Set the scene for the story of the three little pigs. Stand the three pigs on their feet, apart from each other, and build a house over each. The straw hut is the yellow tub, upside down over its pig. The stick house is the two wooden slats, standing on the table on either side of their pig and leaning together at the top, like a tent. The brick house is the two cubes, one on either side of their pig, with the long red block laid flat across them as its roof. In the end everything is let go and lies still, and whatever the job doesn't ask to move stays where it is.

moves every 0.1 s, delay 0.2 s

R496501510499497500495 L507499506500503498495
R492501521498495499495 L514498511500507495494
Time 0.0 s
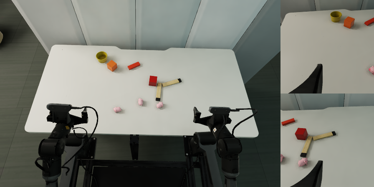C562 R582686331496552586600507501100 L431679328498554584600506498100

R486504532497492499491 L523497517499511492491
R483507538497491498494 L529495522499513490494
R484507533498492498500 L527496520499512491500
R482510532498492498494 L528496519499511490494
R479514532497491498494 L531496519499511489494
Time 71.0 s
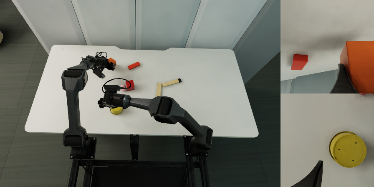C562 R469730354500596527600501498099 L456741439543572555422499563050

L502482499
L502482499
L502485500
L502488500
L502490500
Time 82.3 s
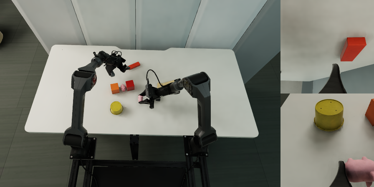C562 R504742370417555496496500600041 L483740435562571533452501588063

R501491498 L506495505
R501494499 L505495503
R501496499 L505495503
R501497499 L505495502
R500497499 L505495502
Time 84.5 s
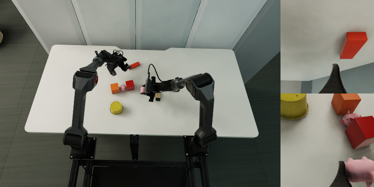C562 R510741389430566529514473595041 L485740436562571534452500587063

R526492540512515484500
R529492536510515483500
R532492528506515482500
R534492523503515481500
R534494512498513481500
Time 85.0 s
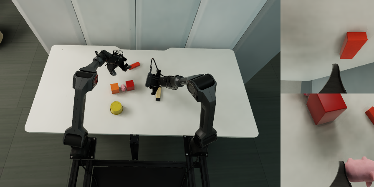C562 R522739402455574550523455586041 L485740436562571534452500587063

R533496503494512481500
R530500492489510482500
R527503484485508484500
R524506477483507485500
R523509475483506485500
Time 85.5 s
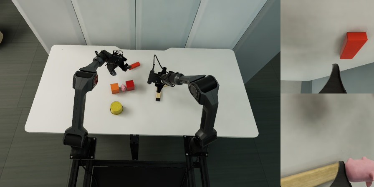C562 R536739401485587546525458587041 L485740436562571534452500587063

R524509474483506485500
R525509474483506485500
R525507473483507484500
R525506471483507484500
R525504469483507483500
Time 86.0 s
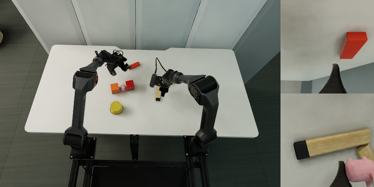C562 R546742390508597524526475593041 L485740436562571534452500587063

R526503469483508483500
R524500469483508483500
R523498470484508483500
R520501474486507485500
R517505477487506487500
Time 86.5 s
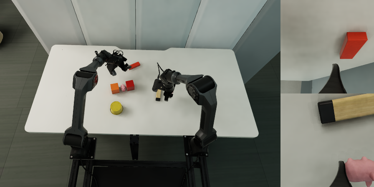C562 R556742377531595501530490595041 L485740436562571534452500587063

R511513485491505491500
R506517491494503494500
R502516495497502496500
R501514498498501498500
R500513500
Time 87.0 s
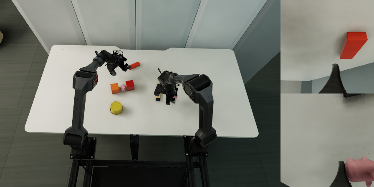C562 R560746370542590487535497594041 L485740436562571534452500587063

R500513501
R500513501
R500511501
R501511501
R501511501
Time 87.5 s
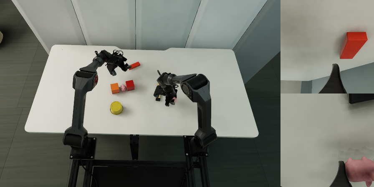C562 R560749370542590487535497593041 L485740436562571534452500587063

R501510500
R501508500
R501506500
R502505500
R502504500
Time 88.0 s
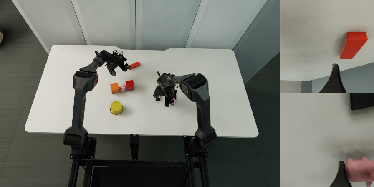C562 R560751370542590487535497593041 L485740436562571534452500587063

R502504500
R501503500
R501502500
hold
hold
